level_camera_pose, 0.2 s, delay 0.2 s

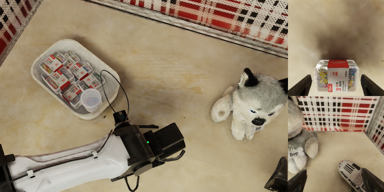R 361 669 117, 35 21 91, 93 -4 -35, 90. L -27 749 160, -5 98 19, 94 -1 33, 81. Camera 782, 0 91 41, 100 0 0
R590667279535521591593496465090 L493687290495598519594499533081

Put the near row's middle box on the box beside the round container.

L488674292491598519591500542082
